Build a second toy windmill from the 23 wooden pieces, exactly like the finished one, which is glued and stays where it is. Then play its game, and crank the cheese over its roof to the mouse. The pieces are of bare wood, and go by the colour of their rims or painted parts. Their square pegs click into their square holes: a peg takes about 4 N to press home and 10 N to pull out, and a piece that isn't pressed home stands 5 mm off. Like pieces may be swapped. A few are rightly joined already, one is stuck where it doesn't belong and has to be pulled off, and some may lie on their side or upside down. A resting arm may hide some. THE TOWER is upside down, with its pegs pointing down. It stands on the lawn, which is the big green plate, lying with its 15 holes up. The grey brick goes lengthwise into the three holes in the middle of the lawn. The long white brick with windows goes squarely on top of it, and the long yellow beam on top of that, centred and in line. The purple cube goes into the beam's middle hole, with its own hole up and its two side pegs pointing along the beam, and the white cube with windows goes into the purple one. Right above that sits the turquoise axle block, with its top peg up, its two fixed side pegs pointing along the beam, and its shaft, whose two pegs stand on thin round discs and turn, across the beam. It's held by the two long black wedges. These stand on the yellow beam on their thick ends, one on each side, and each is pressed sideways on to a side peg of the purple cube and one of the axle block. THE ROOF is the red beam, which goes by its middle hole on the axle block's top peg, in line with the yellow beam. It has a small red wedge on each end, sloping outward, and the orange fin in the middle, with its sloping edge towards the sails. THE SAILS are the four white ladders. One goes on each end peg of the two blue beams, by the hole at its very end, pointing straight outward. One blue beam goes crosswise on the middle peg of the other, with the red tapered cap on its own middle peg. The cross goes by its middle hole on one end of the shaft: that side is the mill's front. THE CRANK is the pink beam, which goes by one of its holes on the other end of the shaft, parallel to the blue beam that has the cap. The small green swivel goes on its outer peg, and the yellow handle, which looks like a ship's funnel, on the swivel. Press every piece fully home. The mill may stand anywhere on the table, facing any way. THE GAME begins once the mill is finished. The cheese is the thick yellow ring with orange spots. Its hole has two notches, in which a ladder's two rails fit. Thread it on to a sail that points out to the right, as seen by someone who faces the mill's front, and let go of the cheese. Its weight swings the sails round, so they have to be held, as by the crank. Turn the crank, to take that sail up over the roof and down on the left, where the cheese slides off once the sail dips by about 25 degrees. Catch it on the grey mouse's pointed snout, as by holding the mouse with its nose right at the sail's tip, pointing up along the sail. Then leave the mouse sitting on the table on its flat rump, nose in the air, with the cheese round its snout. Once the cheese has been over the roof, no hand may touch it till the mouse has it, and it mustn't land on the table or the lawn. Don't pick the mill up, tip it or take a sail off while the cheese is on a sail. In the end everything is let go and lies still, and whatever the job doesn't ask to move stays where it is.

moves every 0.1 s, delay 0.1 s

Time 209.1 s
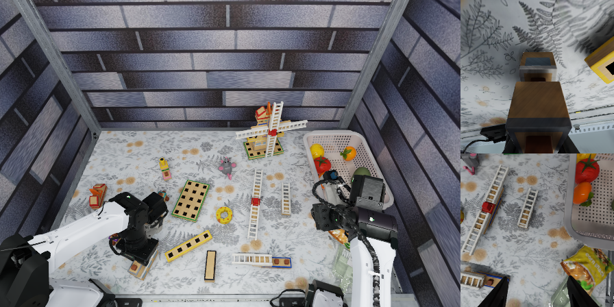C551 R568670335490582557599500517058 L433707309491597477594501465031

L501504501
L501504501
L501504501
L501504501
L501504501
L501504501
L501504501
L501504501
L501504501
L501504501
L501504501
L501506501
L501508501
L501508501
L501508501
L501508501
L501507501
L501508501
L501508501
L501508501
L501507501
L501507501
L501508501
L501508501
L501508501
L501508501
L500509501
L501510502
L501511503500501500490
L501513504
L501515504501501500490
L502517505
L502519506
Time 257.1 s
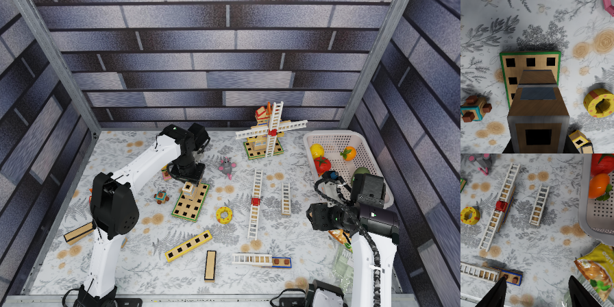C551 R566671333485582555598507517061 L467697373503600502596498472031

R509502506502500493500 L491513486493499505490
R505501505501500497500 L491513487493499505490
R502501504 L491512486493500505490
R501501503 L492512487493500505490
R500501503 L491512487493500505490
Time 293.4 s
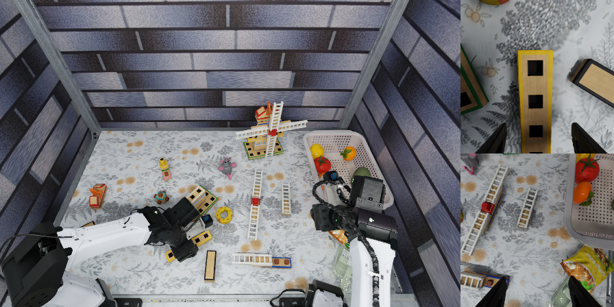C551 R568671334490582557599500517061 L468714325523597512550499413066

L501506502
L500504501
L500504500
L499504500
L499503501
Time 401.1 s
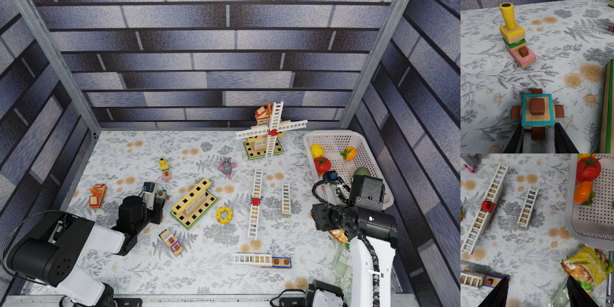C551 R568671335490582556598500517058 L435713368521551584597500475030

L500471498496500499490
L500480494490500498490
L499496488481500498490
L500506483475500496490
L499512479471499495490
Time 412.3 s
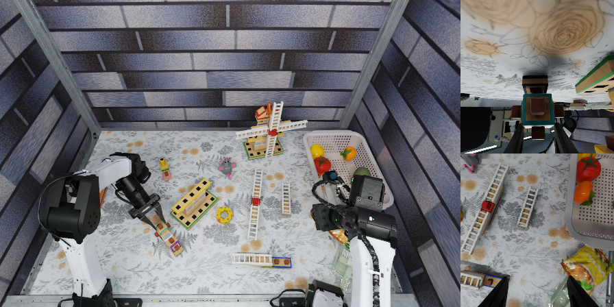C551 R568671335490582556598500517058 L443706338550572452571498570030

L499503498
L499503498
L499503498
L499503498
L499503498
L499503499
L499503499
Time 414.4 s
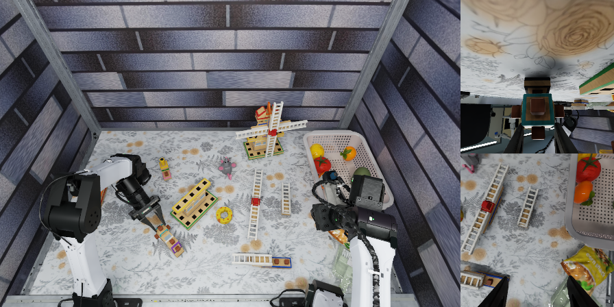C551 R568671335490582556598500517058 L443706337550570450571500571030

L498502500
L498502500
L498502500
L498501500
hold
hold
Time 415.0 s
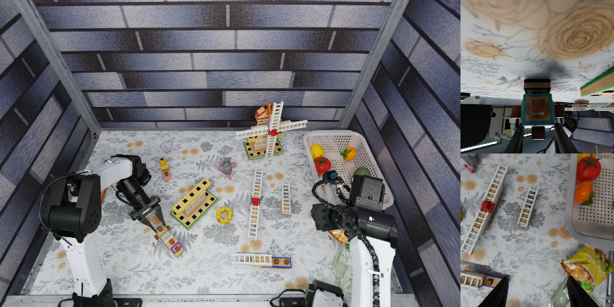C551 R568671335490582556598500517058 L443707336550570449571500571030

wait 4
L500501500501499500490
L501503498501498499490
L500504500502499499490
L498506502502500501490
L497509504
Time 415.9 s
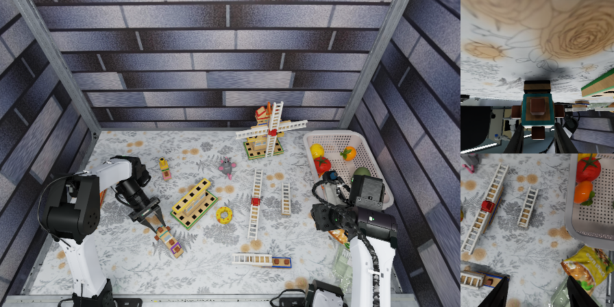C551 R568671335490582556598500517058 L443708336550571451571499571030

L496511504503501503490
L495514506503502503490
L494517506504503504490
L494516507504502504490
L494516507504502504490
L494516507504502504490
L494516507504502504490
L497504504502500502490
L500492501499498499490
L500492502
L500493502
L501493501
L501493501
L501493501
L501493501
L501493501
L501493501
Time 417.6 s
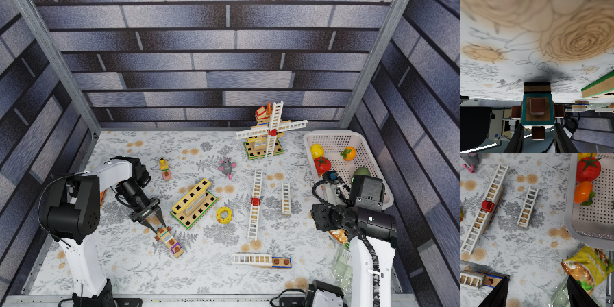C551 R568671335490582556598500517058 L443708336551571451571499571030

L501494501
L501496500
L501497500
L501497500
L501497500
L501497500
L501497500
L501497500
L501497500
L501498500
L501498500
L501498500
L501498500
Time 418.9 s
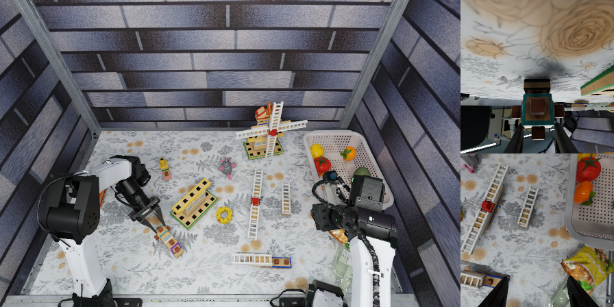C551 R568671335490582556598500517058 L443707336551571451570499571030

L501498500
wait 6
L499504501501501500490
L498509501502502501490
L497513502502502502490
L496517503503503503490
L494520504504504503490
L493523504504504504490
L493526505505505505490
L492529506505505506490
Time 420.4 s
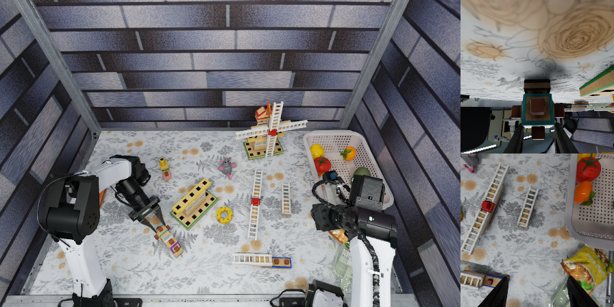C551 R568671335490582556598500517058 L442707336550572451571499571030

L492528506505505505490
L492528506505505505490
L492528506505505505490
L492528506505505505490
L497515502502502502490
L503502497498499498490
L503502497
L502503497
L501504497
L501505497
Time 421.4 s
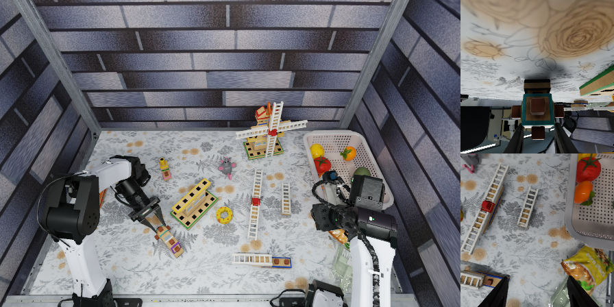C551 R568671335490582556598500517058 L443707336551571451570499571030

L501505497
L501505497
L501505497
L501505497
L501505497
L500504498
L499504500
L499504500
L499504500
L499504500
L499504500
L499504500
L499504500
L499504500
L499503500
L499503500
L499503500
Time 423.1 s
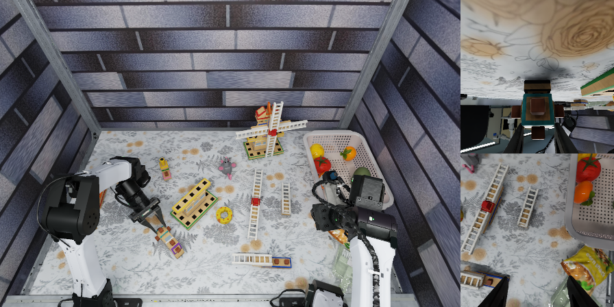C551 R568671335490582556598500517058 L443707335552570451570498572030

L499503501
L499503501
L499503500
L499503501
L499503501
L499503501
L497490503
L495477506
L495477505
L496481503
L497487498
L497489497
L498490499
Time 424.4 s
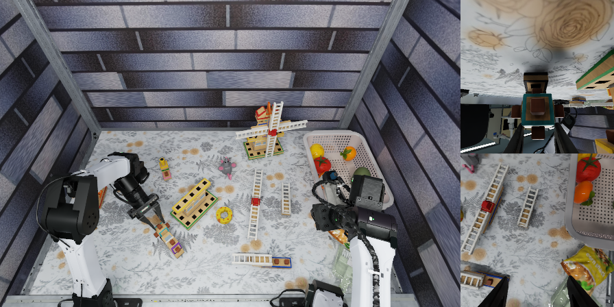C551 R568671335490582556598500517058 L442704337552570451570499572030

L498490499
L498491500
L498491500
L498491500
L498491500
L498491500
L499492500
L499493500
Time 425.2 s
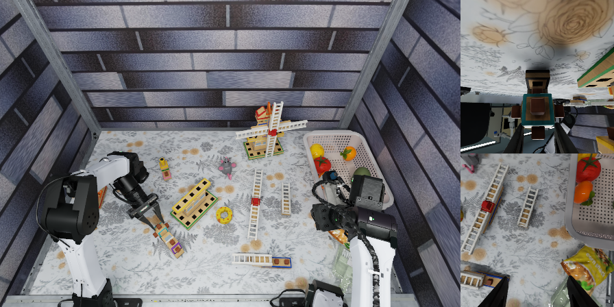C551 R568671335490582556598500517058 L442703337551570450570499571030

L500495499
L500496500
L500497501
L500497501
L500497501
L500497501
L500497501
L500497501
L500497501
L500498500
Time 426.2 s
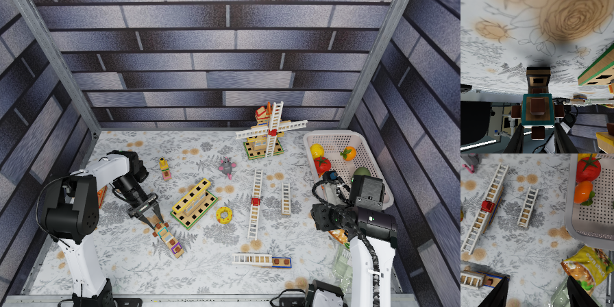C551 R568671335490582556598500517058 L442702337551570450570500571030

hold
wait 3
L500501501
L500503502501502501490
L502506501
L503508499502501501490
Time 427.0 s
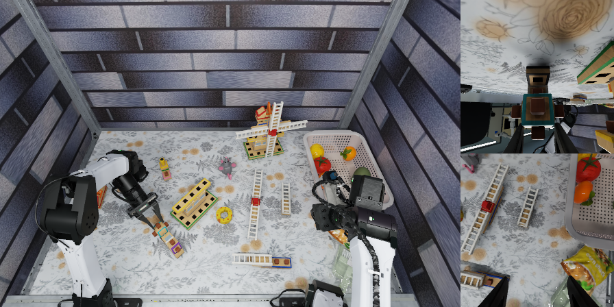C551 R568671335490582556598500517058 L442702337551571450570499571030

L505510498503501500490
L505510499
L505508499
L504506501
L503505500
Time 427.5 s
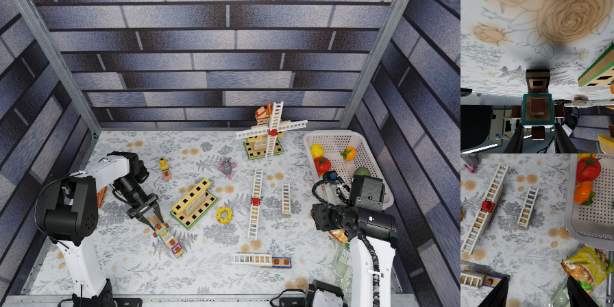C551 R568671335490582556598500517058 L442703337550572452571498570030

L503505500
L503505500
L503505500
L503505500
L503505499
L503504499
L502502500
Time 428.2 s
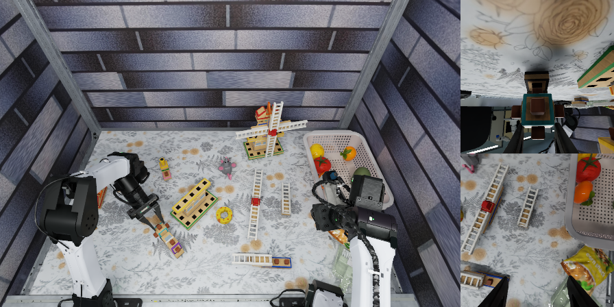C551 R568671335490582556598500517058 L442704336550572452572497570030

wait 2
L502502500
L503503499498499500490
L503503499
L502502498
L502502499
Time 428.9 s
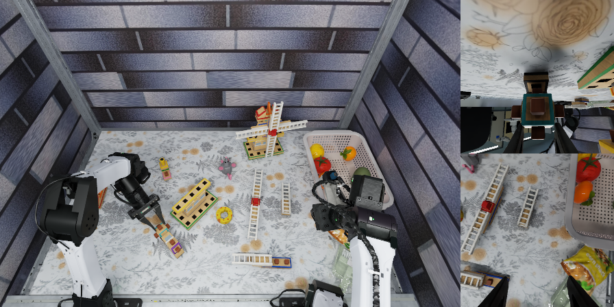C551 R568671335490582556598500517058 L443704337550572452571497570030

L502502499
L502502499
L502502499
L502502499
L502502499
L502502499
L501502499
L501502499
L500502499
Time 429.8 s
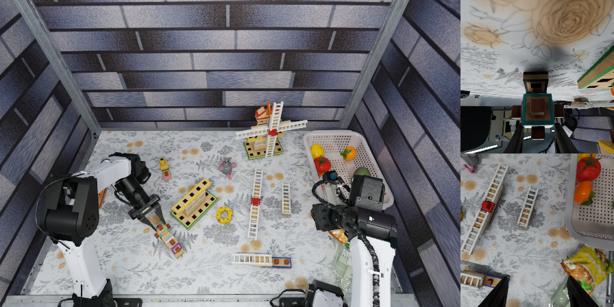C551 R568671335490582556598500517058 L443705336550571451571498570030

L500502499
L500502500
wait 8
L500501500
L500503499499501500490
L500504499
L500504499498501500490
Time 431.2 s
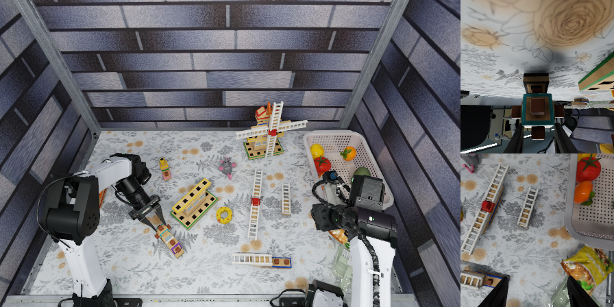C551 R568671335490582556598500517058 L443705336550571450571499570030

L500504499
L501503499499501500490
L501502499
hold
hold
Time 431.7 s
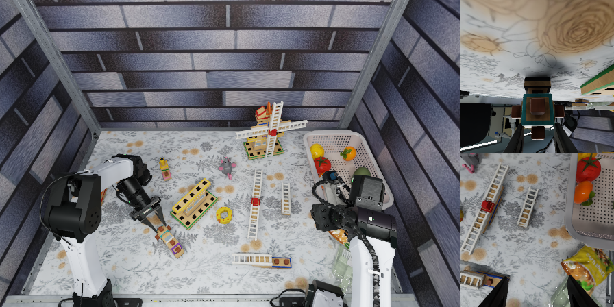C551 R568671335490582556598500517058 L443707336550570449571500570030

hold
L501503499
L501505498502500500490
L500507499
L498507501503501501490
L496509503504502503490
L495511504505502504490
L494515505505503505490
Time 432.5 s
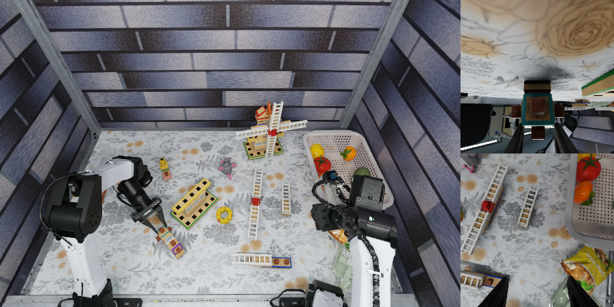C551 R568671335490582556598500517058 L444708335551569449571500571030

L493517506506504505490
L492519507507504506490
L491522508508505507490
L491522509508505506490
L491522508507505506490
L491522508507505507490
L491521508507505507490
L496511504504502503490
L500500499501499500490
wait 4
L499502501
L499502501
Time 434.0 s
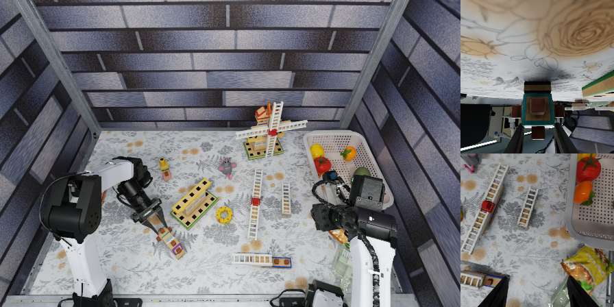C551 R568671335490582556598500517058 L444708335552569450570499571030

L499502501
L499502501
L499502501
L499502501
L499502501
L499502501
L499501501
L498497502
L497493503
L497493503
L497493503
L497493503
L497493503
L498494502
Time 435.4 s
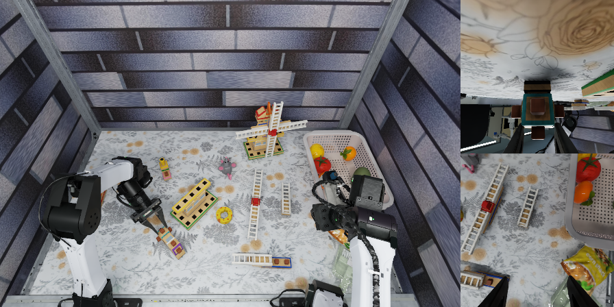C551 R568671335490582556598500517058 L444707335551570450570499571030

L498496502
L499496501
L499496501
L500496501
L500496501
L500496501
L500496501
L500496501
L500496500
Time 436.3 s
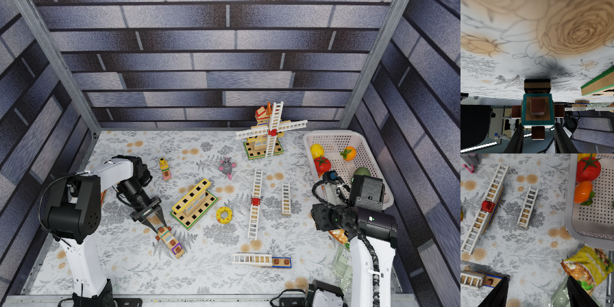C551 R568671335490582556598500517058 L443707336550571450571500571030

L501497499
L501497499
L501497498
L501497499
L499504500500501500490
L498511502501502501490
L496515504502503502490
L495520505503503503490
L494524507504504503490
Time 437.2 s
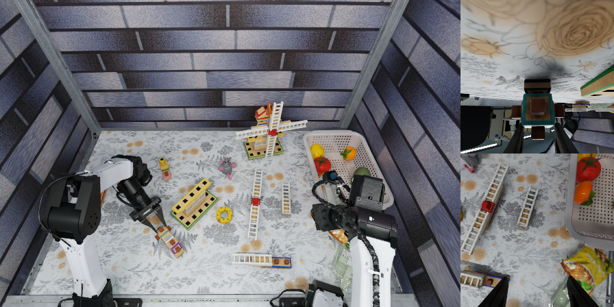C551 R568671335490582556598500517058 L443707336549571450571500570030

L493528508505505505490
L491533509506506506490
L490537511508506507490
L489536510506506507490
L489536510504507507490
L489535510506506508490
L490531510508506509490
L489532510510505508490
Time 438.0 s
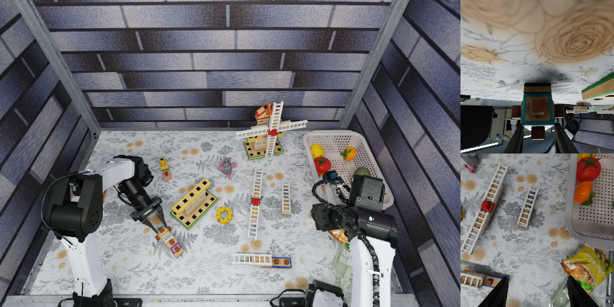C551 R568671335490582556598500517058 L443708336548571449572501569030

L489532510511504506490
L489532510509504504490
L490533510507504503490
L495521506503502502490
L499509502500500500490
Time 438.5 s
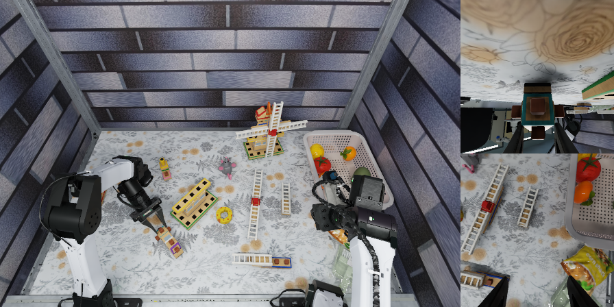C551 R568671335490582556598500517058 L443708336548572450572499569030

L504497498497498497490
L508486495495495494490
L507487495495496494490
L507488496495496495490
L506490497496497495490
L505491497496497496490
L505492496496497496490
L505492496496497496490
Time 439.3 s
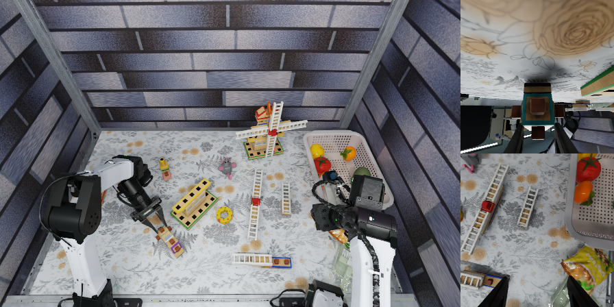C551 R568671335490582556598500517058 L444707336550571450571499570030

L504495497497498497490
L503498498498498497490
L502501499499499498490
L501504499
L501504499499499499490
L501504499
L501503498
L501502497
L501502497
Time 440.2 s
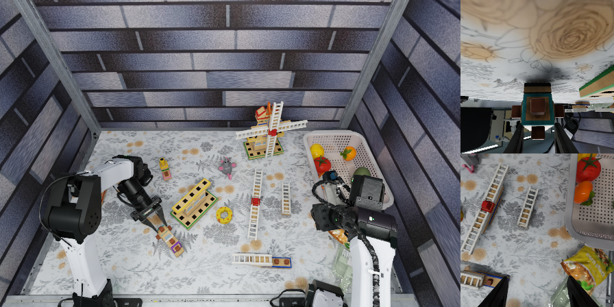C551 R568671335490582556598500517058 L443708337550572451571498570030

L501502497497499498490
L502502497498499498490
L502502497498499498490
L502502497497499498490
L501502496497499498490
L501502496497499498490
L501502496497499498490
L501502496497499498490
L502502496497499499490
L502502496497499499490
L502501496497499499490
L502501496497499498490
L501496497497499498490
L500491498497499499490
L500491498497499499490
L501492498
L501493498
L501494497
L501495498
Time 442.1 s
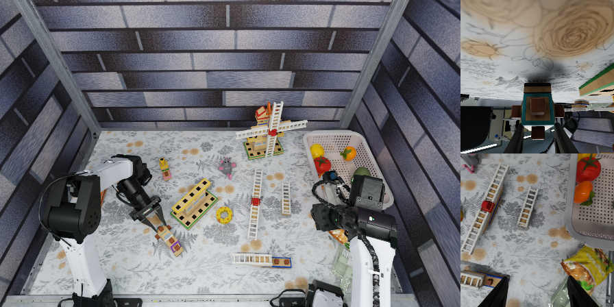C551 R568671335490582556598500517058 L443707336550571450571499570030

L502495498
L502495498
L502495498
L502495498
L501495498
L501495499
L502496499
L502496500
L502497500
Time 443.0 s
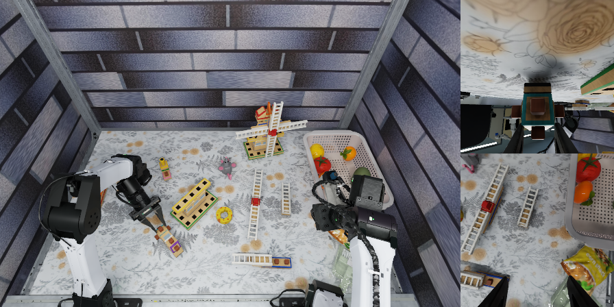C551 R568671335490582556598500517058 L443706336550571450571500570030

L502497500
L502497500
L502497500
L502497500
L502497500
L501498500
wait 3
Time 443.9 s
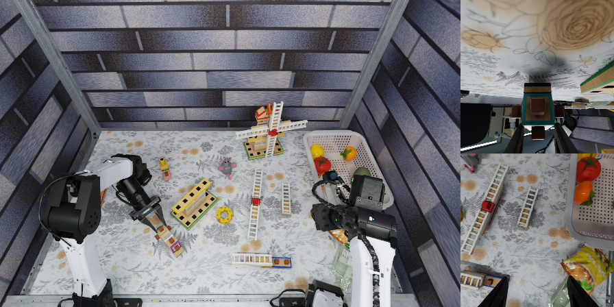C551 R568671335490582556598500517058 L443706336551570449571500571030

hold
L497490505501502500490
L495481509502504500490
L495484508502504501490
L495492501500503501490
L495501494497503502490
L495503494497502503490
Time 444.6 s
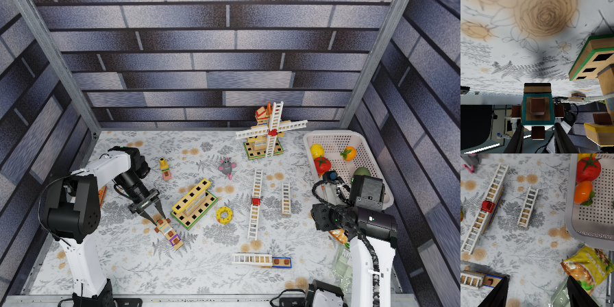C551 R568671335490582556598500517058 L443700339551571451572496569030

L495504496498502503490
L496505497498502503490
L496505497499501503490
L496505498499501503490
L496505498499501502490
L496505498499501502490
L496505498499501503490
L496505498499501503490
L496505498499501503490
L496505498499501503490
L498510498
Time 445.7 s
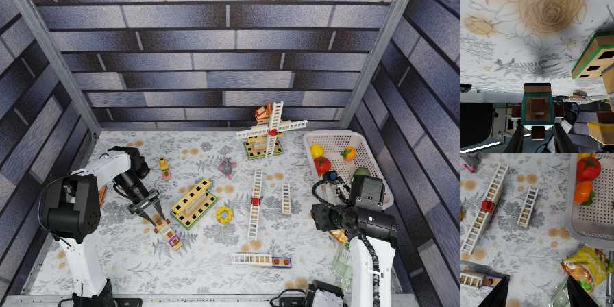C551 R568671335490582556598500517058 L443700339550570450573497569030

L500514499
L501517500499500501490
L502519501
L502520501
L502519501
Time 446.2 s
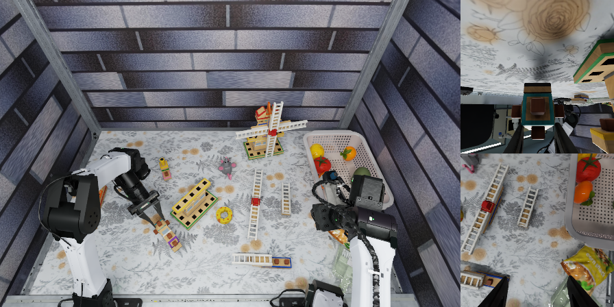C551 R568671335490582556598500517058 L443703339550571450573497568030

L502518501
L502518500
L502518500
L502515500
L502513500
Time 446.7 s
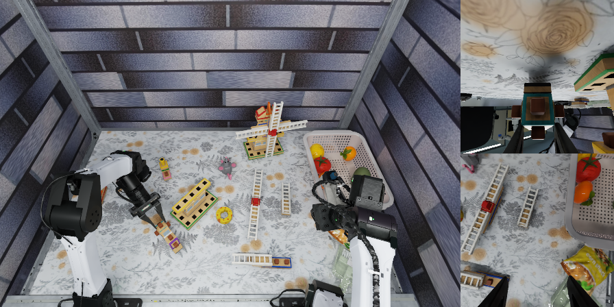C551 R568671335490582556598500517058 L443706339550571450573497568030

L502510500
L502510499
L502509498
L502509498
L502509498
L502509499
L502509499
L502508499
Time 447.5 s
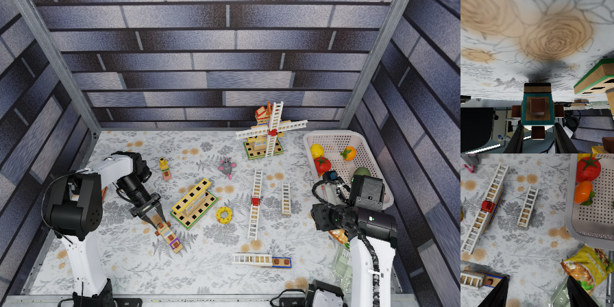C551 R568671335490582556598500517058 L443707339550571450573497569030

L502507499
L502506499
L502506499
L502506498
L502506498
L502506498
L502505499
L502505499
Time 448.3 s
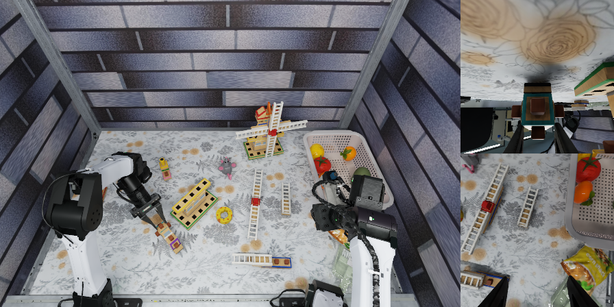C551 R568671335490582556598500517058 L443707339550571450573497569030

L502504499
L501504499
L501504499
L501504499
L501504499
L501504500
L501503500
L501502500
hold
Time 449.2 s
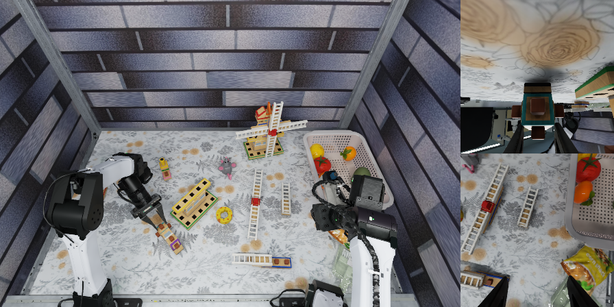C551 R568671335490582556598500517058 L443708339549571450573498569030

hold
hold
L501501500499499500528
L500500500500499500528
L500500500500500500525
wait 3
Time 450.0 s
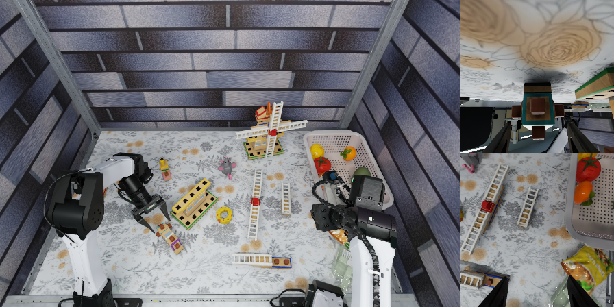C551 R568671335490582556598500517058 L443708339549571450572499569058

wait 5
L498496503
L495492506
L488481513
L481472518
L467474514510511498508
L457479506519521498508
L446488495526533498505
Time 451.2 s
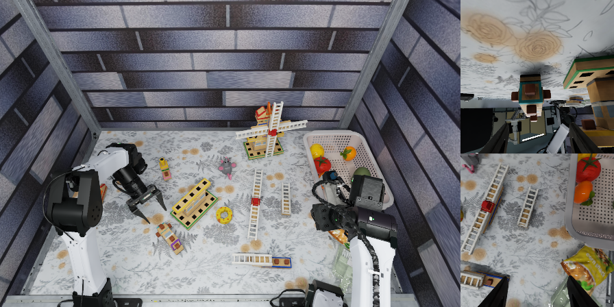C551 R568671335490582556598500517058 L436702345549573453575492565065

L439489494532540498500
L431489492534546500500
L425493493534550502500
L421497495532553505500
L418499497530555507500
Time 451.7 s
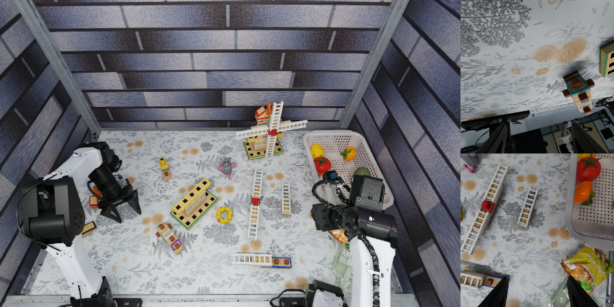C551 R568671335490582556598500517058 L413699342531587463595474518066

L418498499526557510500
L419498500523558513500
L426497501518557515500
L432497502514555516500
L445498504509549516500
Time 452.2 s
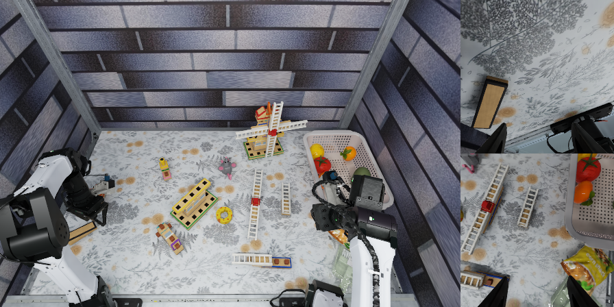C551 R568671335490582556598500517058 L386700339503596473588484455066

L455499506506544516500
L468502506505532513500
L476505506505521511500
L481504507506512508500
L484503508506507507500
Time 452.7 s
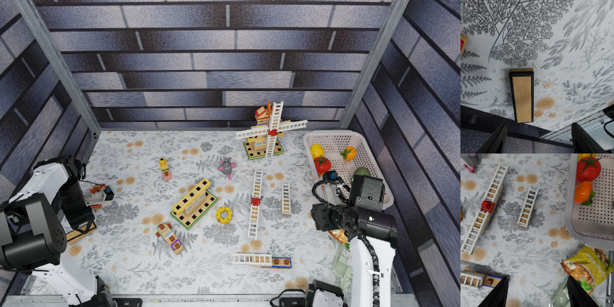C551 R568671335490582556598500517058 L378704337486596476566491426066

L486499508507504506500
L489496507506502505500
L490494507506501504500
L490493507506501504500
L491493506506501504500
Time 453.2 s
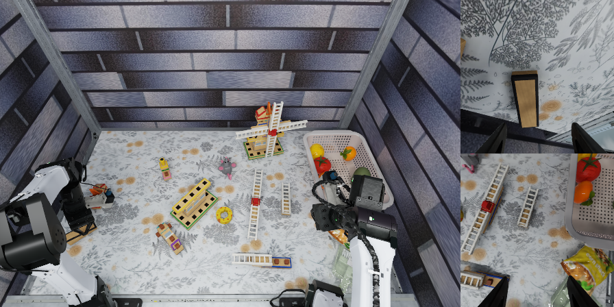C551 R568671335490582556598500517058 L377706338484596478564493424066

L491493506505501504500
L491493506505501504500
L492493506505500504500
L492493506505500504500
L492493506505500504500
L492493506505500504500
L492493506505500504500
L492493505505500504500
L494494504504500503500
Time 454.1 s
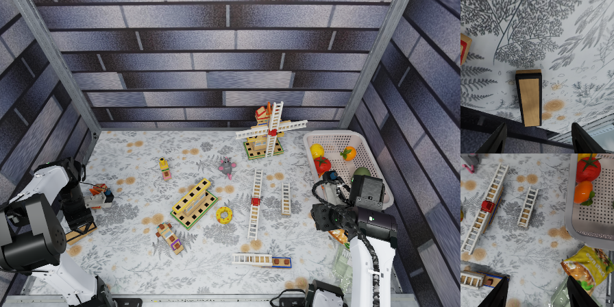C551 R568671335490582556598500517058 L375705339482596480564496424066

L496497502
L498499502
hold
hold
L496510499
L494519497
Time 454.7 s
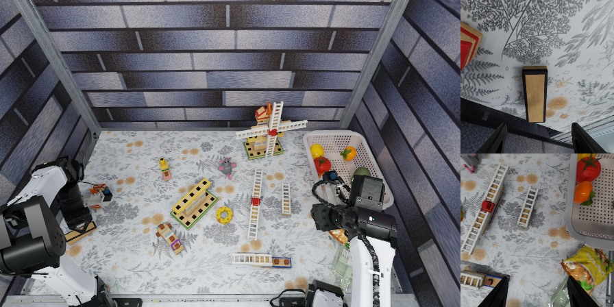C551 R568671335490582556598500517058 L374704339481597482565499424066

L493525496
L495519498
L495516501
L496517501501500501500
L496518499
